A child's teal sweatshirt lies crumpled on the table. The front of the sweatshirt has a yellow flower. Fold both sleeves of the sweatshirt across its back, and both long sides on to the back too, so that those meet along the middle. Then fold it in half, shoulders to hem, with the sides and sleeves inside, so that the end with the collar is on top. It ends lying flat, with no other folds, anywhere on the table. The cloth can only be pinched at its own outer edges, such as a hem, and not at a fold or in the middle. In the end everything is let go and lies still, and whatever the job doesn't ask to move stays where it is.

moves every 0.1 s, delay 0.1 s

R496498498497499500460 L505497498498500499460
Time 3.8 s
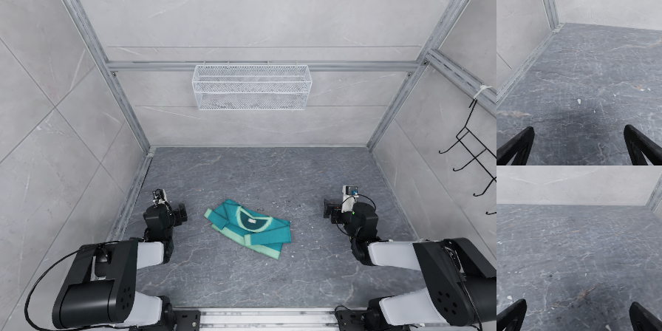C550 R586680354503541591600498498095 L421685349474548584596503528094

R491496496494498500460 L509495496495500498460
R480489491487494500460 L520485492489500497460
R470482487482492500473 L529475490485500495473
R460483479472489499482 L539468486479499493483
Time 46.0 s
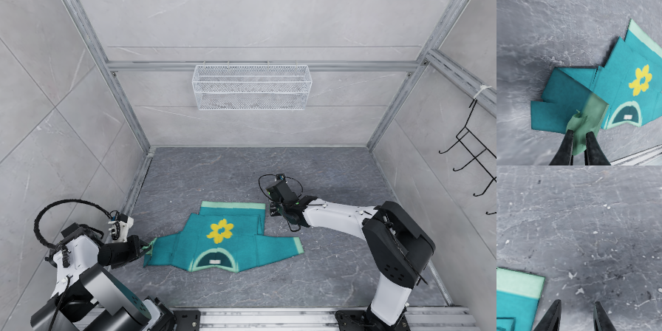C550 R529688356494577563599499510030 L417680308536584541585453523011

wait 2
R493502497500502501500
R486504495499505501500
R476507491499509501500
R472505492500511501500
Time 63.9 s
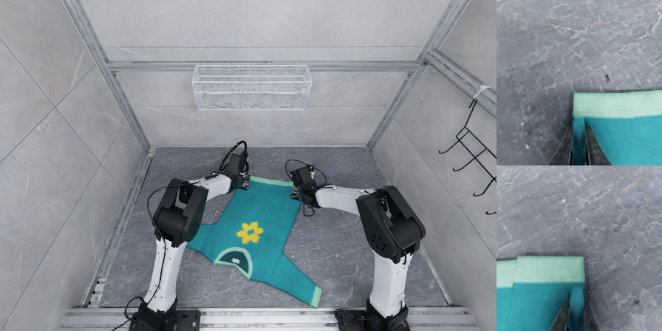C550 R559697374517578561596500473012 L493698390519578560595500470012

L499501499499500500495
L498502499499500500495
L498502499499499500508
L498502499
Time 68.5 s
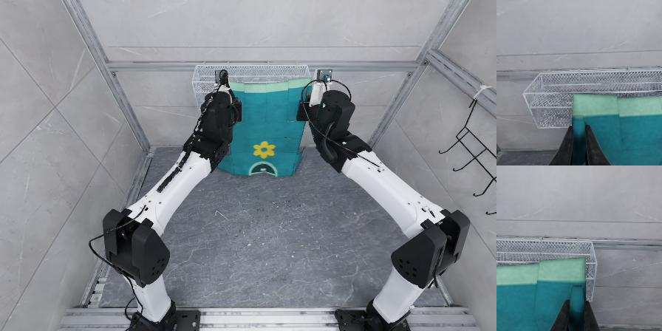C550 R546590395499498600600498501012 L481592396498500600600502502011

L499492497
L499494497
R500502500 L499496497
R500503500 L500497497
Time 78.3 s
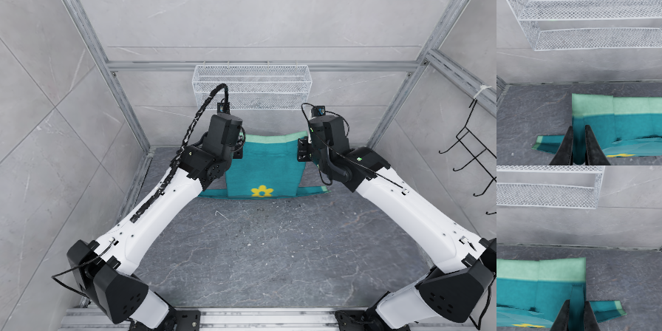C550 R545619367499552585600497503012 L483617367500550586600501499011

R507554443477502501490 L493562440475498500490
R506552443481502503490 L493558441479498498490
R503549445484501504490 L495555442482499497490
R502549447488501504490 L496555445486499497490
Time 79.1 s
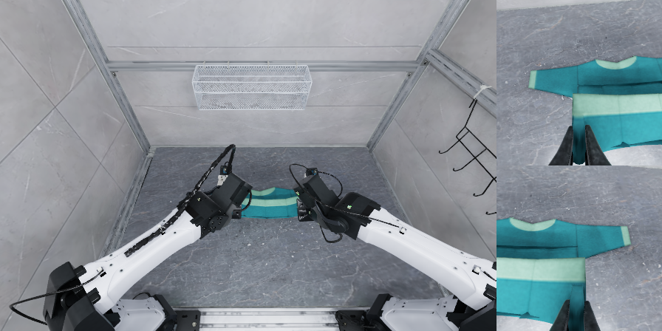C550 R547656333502578562600494504012 L481655334498577563600505497011

R500546467502504505490 L498551464501496496490
R500548471504504505490 L497552468503495497490
R500548474504505505490 L497554471503495497490
R499545479505505505490 L497552475503495497490
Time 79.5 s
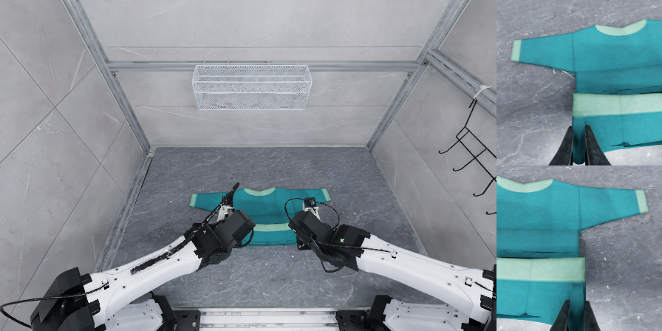C550 R548675319501580560600494506012 L482673320499579561600504496011

R498542483505505506490 L497549480503495496490
R498536489504505505490 L498541485503495497490
R499532492503505504490 L497538488503495498490
R499521497503505504490 L497527493503495498490
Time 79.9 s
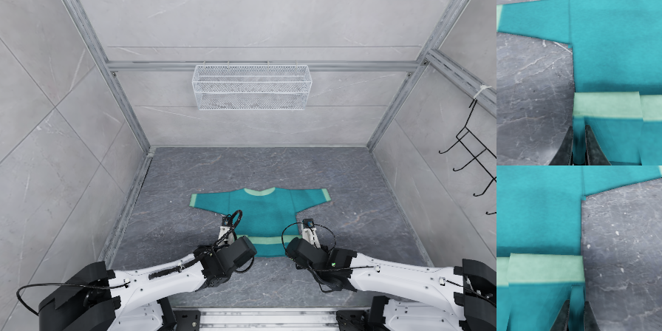C550 R548690312501579561600496505012 L482688313500578562600503496011

R499514499503504504490 L495520495502495498490
R500507501503504503490 L494511498502496499490
R502503501502503501490 L493507498501497501490
R503501500 L491507497500498502490
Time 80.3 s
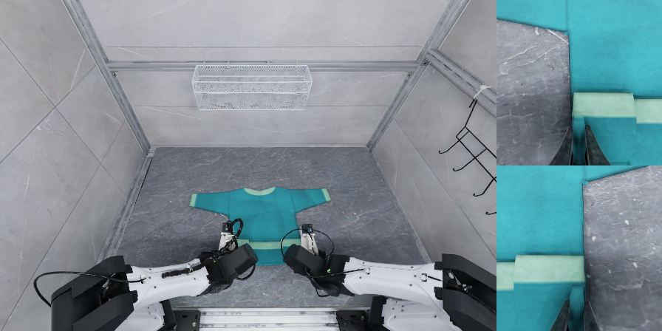C550 R546695311499578562600499503012 L483693312502577564600499499011

R505501500 L490507496500498503490
R505502500 L489508495500498504490
R505502500 L488508495499498504490
R505502499 L489507496499498504490
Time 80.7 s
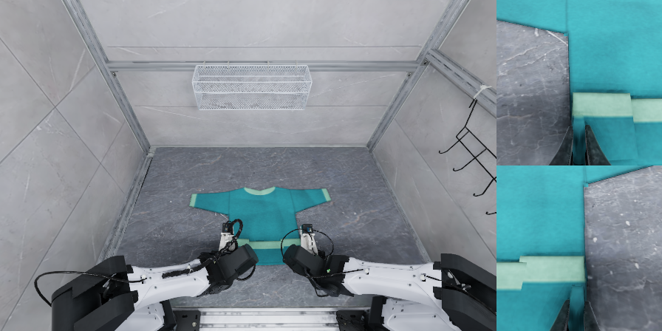C550 R546694311499578563600500502012 L483693312501576564600499499011

R505502499 L492504498499499503490
R504502499 L494503498
R503501499 L495503498
R502501499 L497502498
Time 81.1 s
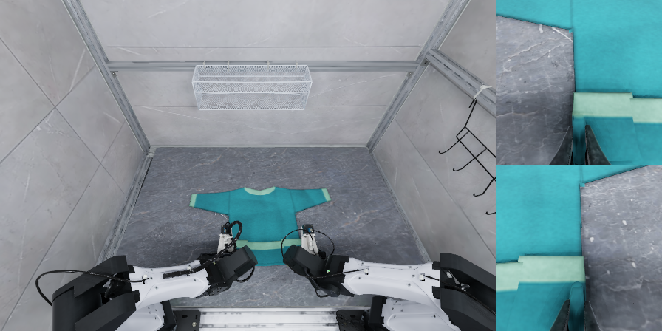C550 R547695311500577563600499501012 L481694311500577564600500500011

L498501499
hold
hold
hold
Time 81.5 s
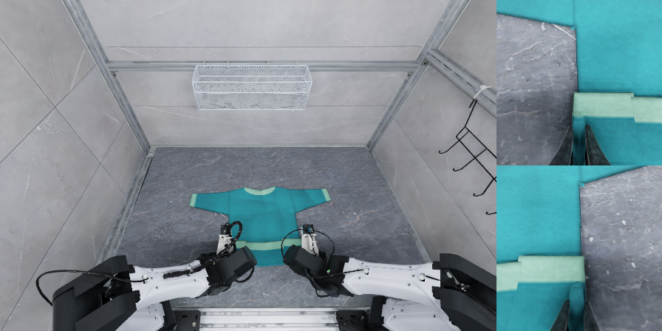C550 R547695311500577563600499501012 L480695311498577564600502500011

hold
hold
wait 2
R500500500500500500519 L501499500500500499519
R500500500500500500519 L501499500500500499519
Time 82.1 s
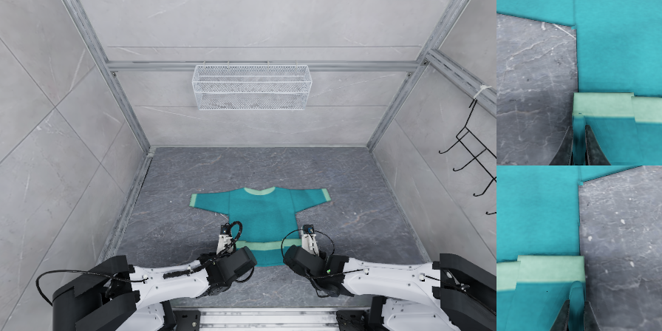C550 R547695311501578563600499501013 L480695311498577564600502500013

R500500500500500500516 L501500500500500499516
hold
hold
hold
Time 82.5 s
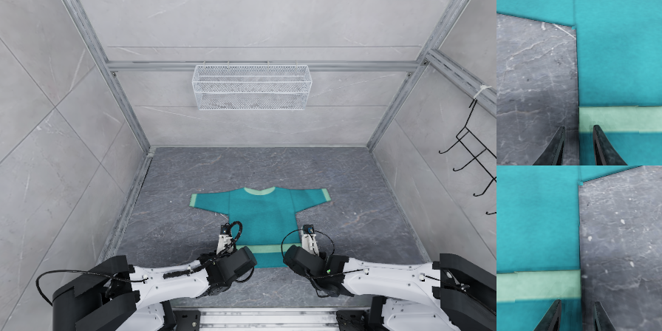C550 R547695311501578563600499501030 L480695311498577564600502500030

hold
R500499500 L501499500
hold
R501495500 L499495499
R503491499 L497491499
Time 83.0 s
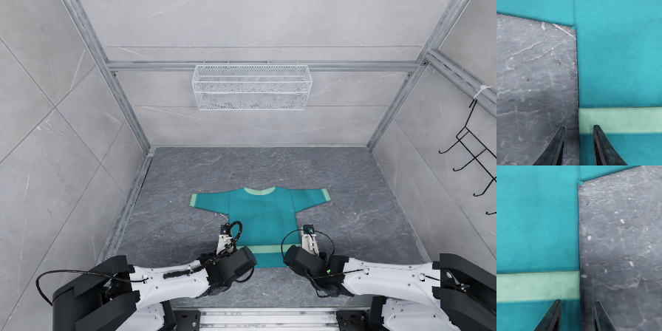C550 R548695311501578563600498501030 L480695311498577564600502500030

R509485506501499501500 L490486504
R514480513 L483484509
R524483528502497501500 L472487522500501502500
R530489538501495500500 L465492529500503503500
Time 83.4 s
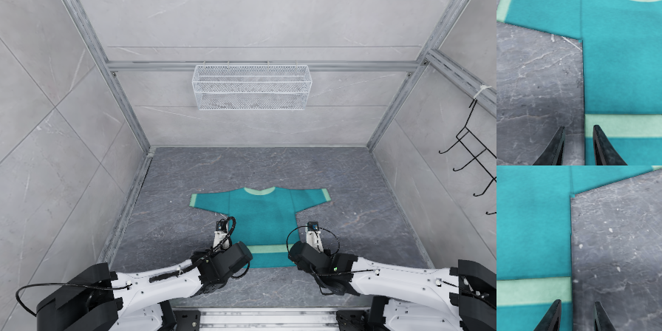C550 R551691314502576565600499498030 L477690314499575566600499503030

R533495548501491500500 L461497538500506503500
R527493556502487502500 L464497545501509501500
R522491562504484503500 L469494552503511499500
R519489566506482504500 L473492555504513498500
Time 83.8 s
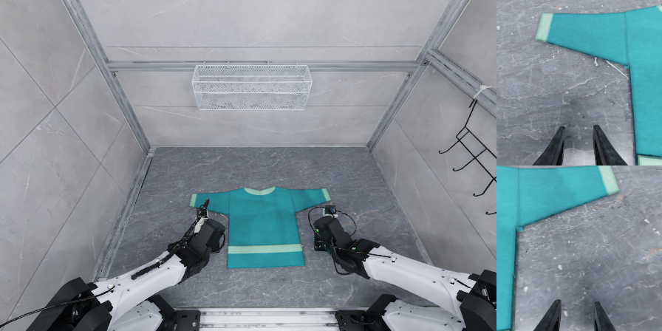C550 R569691327508578563600496492030 L459689325491576564599502511030

R516484572508481505500 L475492557505514498500
R516477578512481506500 L477486563507515498500
R513475575513481505500 L481479565511514497500
R512476568513482504500 L483477563512513497500
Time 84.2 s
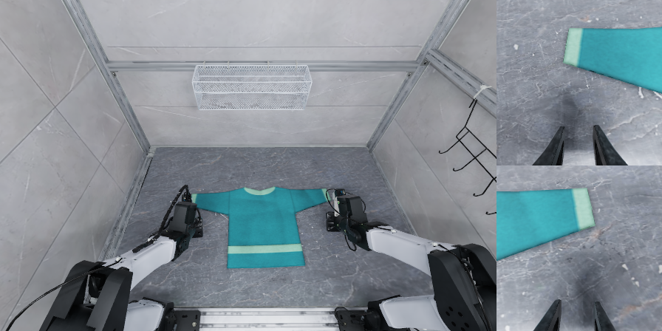C550 R583693345504579561600497497030 L444692339492579561600503509030

R505477553511484504500 L490479550511512497500
R501479542510486504500 L495481539509511498500
R494481528509489504500 L503482527508509498500
R492483521508491503500 L506484521508508498500
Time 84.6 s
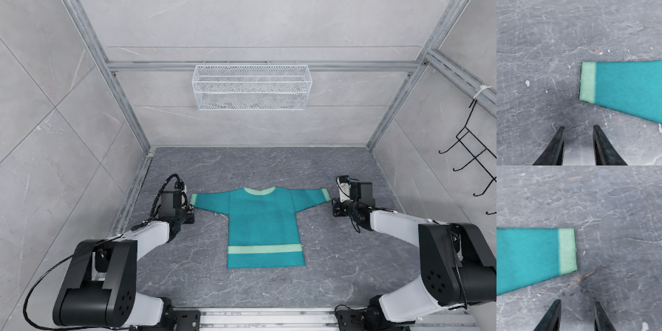C550 R588691357499577564600498505030 L438691350496576564600502504030

R491484516508492503500 L507486517507506498500
R492484516508494503500 L505486516507505498500
R493484516508494503500 L504487515506504499500
R493484516508495503500 L504487515506503499500
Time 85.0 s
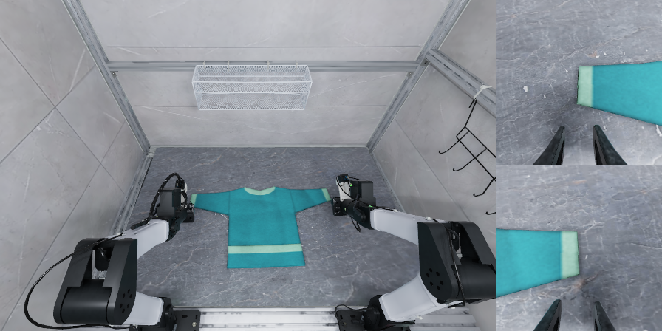C550 R588691358496576564600498508030 L438690351499576565600501501030

R494485514507496503500 L503488514506502499500
R496489510505497502500 L502491510505502499500
R498495505503498501500 L501495505
R499499501 L501498502
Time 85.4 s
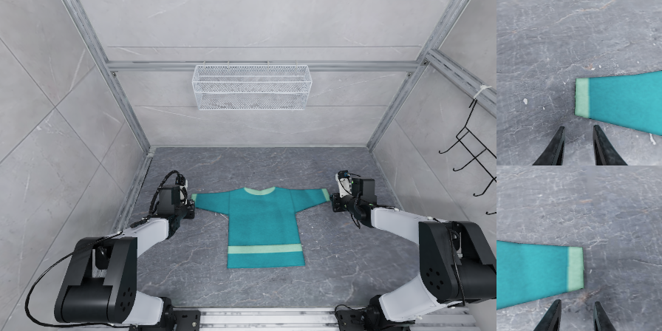C550 R586687362492572569599500512030 L439687354501572569600500499030

R500500500
R500501499
R501502498
R501502498
R501502498
R501502498
R501502499
R501502498
R501502499
R500502499
R500502499
R500501499
R500501499
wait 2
R500504505 L499504506
R499507512 L499506513
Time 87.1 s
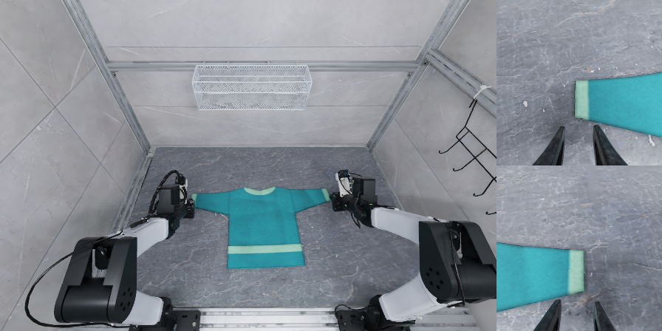C550 R586687362491571569599500513030 L439687355501572570600500498030

R498510524499499500500 L499510524499501500500
R498505532 L499509529
R498500535503498501500 L499507530502502500500
R498501527504498500500 L499507522
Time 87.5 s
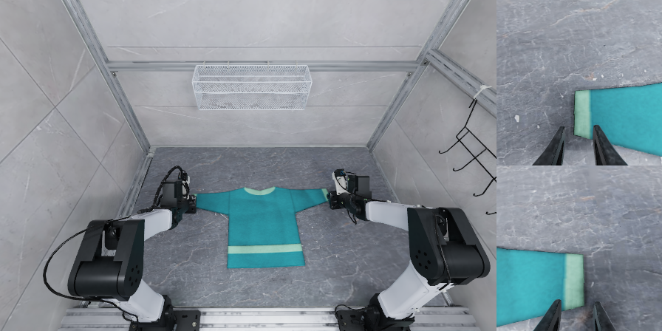C550 R586692368491575566599501513030 L439691362502574568600500498030

R497503521503498500500 L498508516
R497503516503498500500 L498508512
R497501516503498501500 L498507511
R498498515504498501500 L498505509502501501500
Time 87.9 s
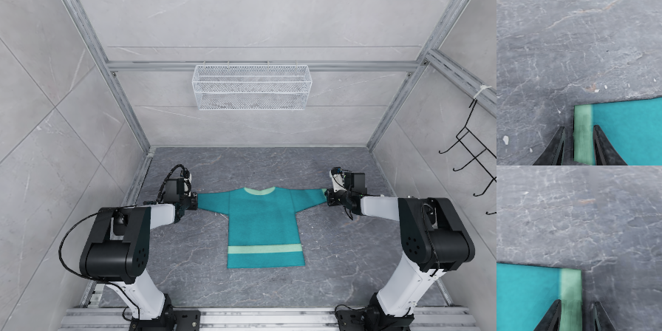C550 R586696372491575565599500513030 L439695366502574568600500497030

R497498513504498501500 L498504507
R497499510504498501500 L498505504
R497500509504498501500 L498507503
R498501507503498501500 L498507501
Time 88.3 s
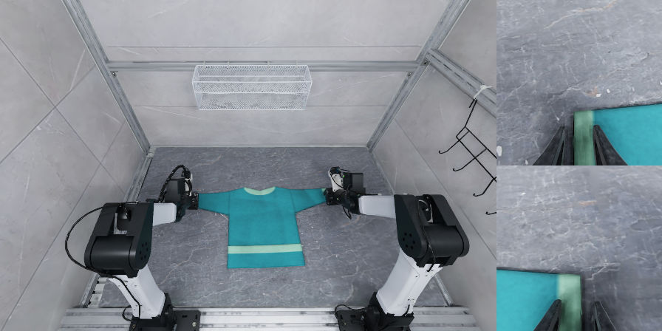C550 R586698374491574566599500513030 L439696368502573568600500496030

R498501505502499501495 L498505500501501500495
R498501503501499501495 L498503499500501500495
R498502501500499500495 L498503498500500500495
R498502501500499500495 L498503498500500500495
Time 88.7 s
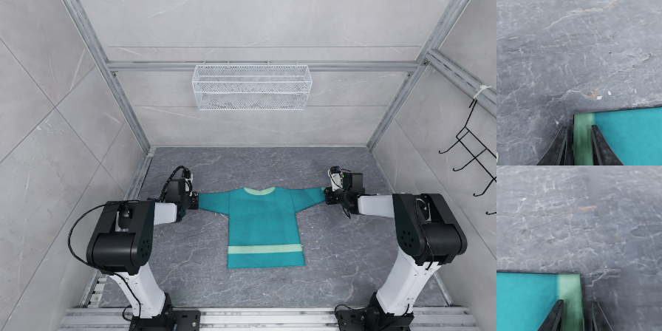C550 R586698375491573568599500514025 L439697369503572569600500496025

R498501501500499500495 L499503498500500500495
R499501501500499501495 L499503498500500500495
R499502500500499501495 L499504497499500500495
R499502500500499500495 L499504497499500500495
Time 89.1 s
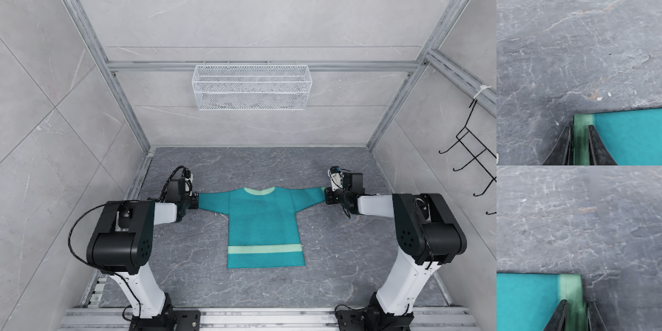C550 R585698376490572568599500514018 L439697369502572569600500496018

R499501500499499500495 L499504497499500500495
R500501499499499500495 L500503497499500500495
R500501499499500500495 L500503497499501500495
R500502498499500500495 L500502497499500500495
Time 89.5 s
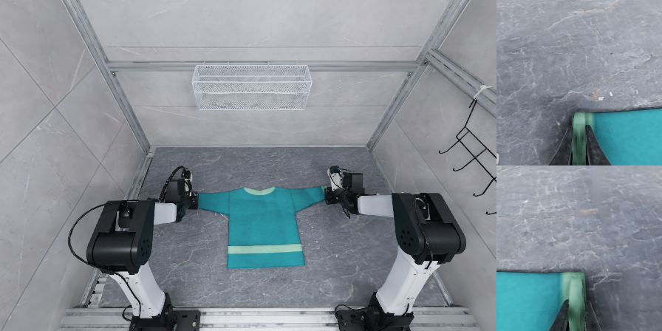C550 R585698376490572569599500515012 L439697369502572569600500496012

R500501498499500500495 L500502498499500500495
R500501498499500500495 L500502498499500500495
R500501498499500500508 L500502498499500500508
R500501498 L500501498
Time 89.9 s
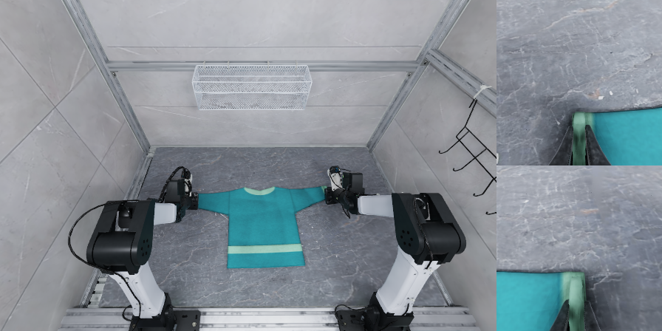C550 R585698376490572569599500515012 L439698369503572569600500496011

R500501498 L500501498
L500501498
L500501498
L500501498
L500501498
L500501498
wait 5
R501495496501501500490 L500495497501500500490
R501488493502502501490 L500489495
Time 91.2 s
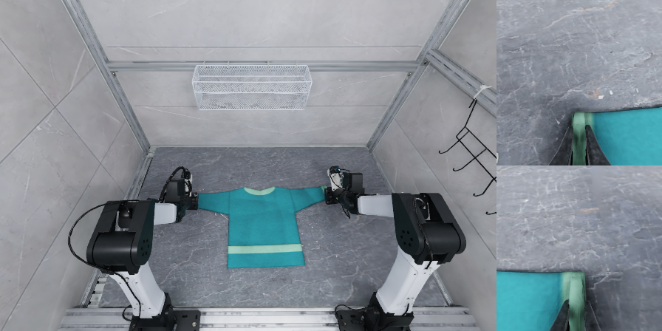C550 R585698376489572568599500515012 L439698369503572569600500496011

R503471485505503502490 L501472491505500499490
R504454480510505502490 L501454490509499499490
R506432477516507503490 L502433489515499498490
R508416478521509503490 L502419490519499498490
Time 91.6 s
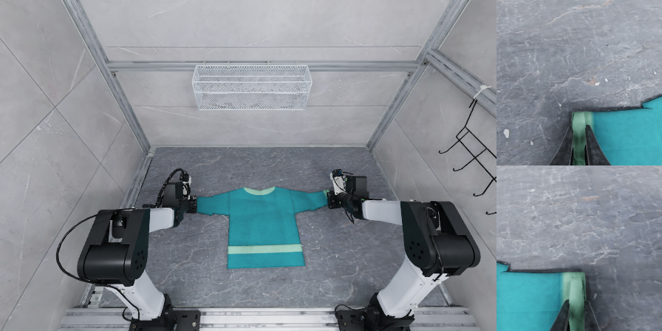C550 R585693368490573568599501514012 L439692363503571570600500496011

R508413475523509503490 L502417484520499497490
R509417471522509503490 L502421478519499497490
R508424466521508503490 L502426469518499497490
R507427462521506502490 L501428464518499498490
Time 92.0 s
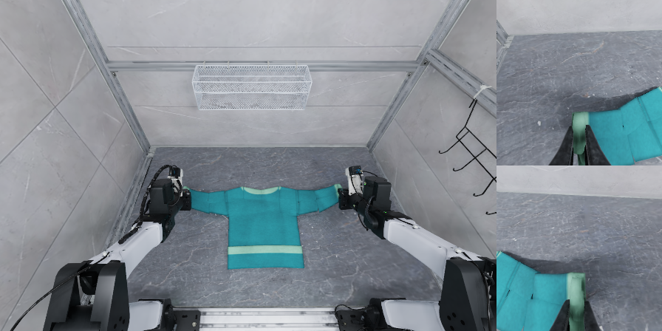C550 R586667357491557582600502509012 L439668357503556583600500496011

R507429459521505501490 L500429459519499498490
R507429458521505501490 L499430457519498499490
R507432456520505501490 L499432455518498499490
R507435454519505501490 L499435453517498499490
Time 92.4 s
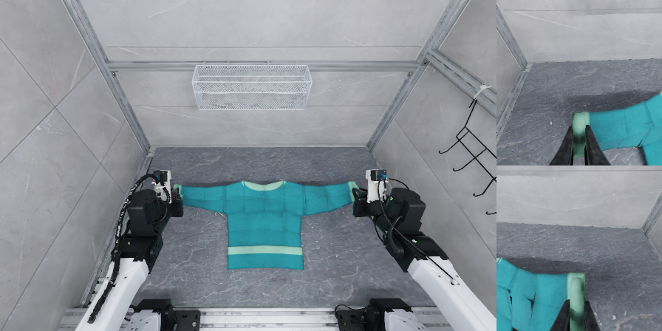C550 R587645343492539592600501508012 L439645343503538593600500496011

R507440450517505501490 L499440448515498499490
R507440447516504501490 L498440445514498499490
R507440443515504501490 L497439440513498499490
R506442439514504501490 L496439436512498499490
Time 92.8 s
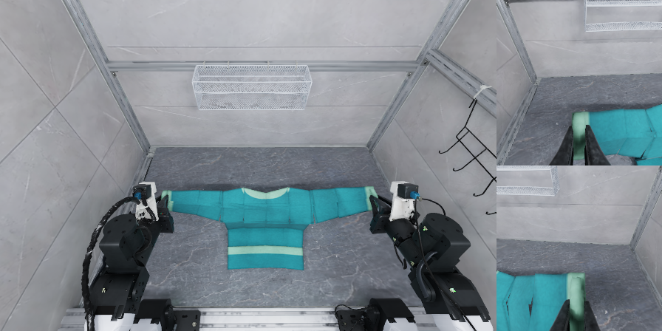C550 R588628325494524597600500507012 L440629325503523597600501497011

R505451439512504501490 L497451437509498499490
R505458441510504501490 L498460439507498499490
R506469450507504502490 L499470447505499499490
R507474457506504502490 L499475454504499499490
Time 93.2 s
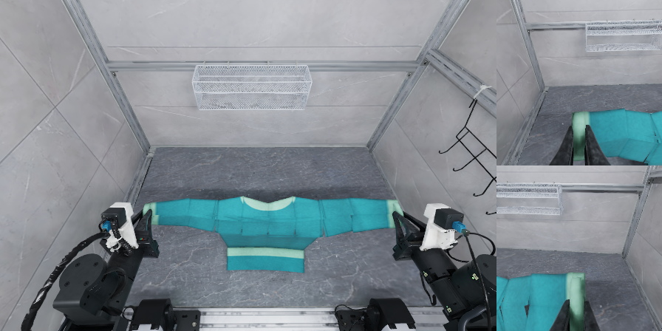C550 R588615305494515599600499506012 L439616306501514599600501499011

R507479470506504502490 L498480466504499499490
R506481478507504502490 L496482474504498498490
R506481488507504502490 L496482484505497498490
R505479493509504502490 L496480489506497498490
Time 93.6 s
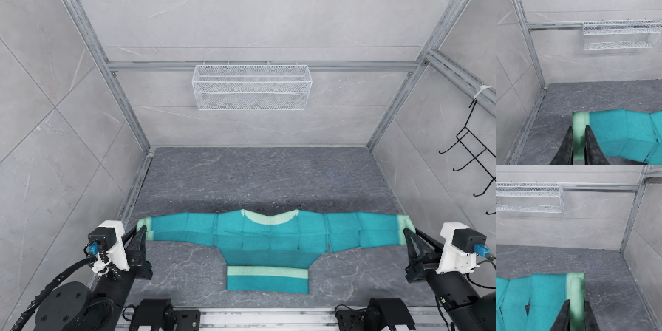C550 R588615296495517598600499505012 L439615297503516599600501497011

R504476496510503502490 L497478492508498499490
R504475497511503502490 L499476492509499499490
R502474497511501502490 L499474493510499499490
R502473498512501502490 L499474493510499499490
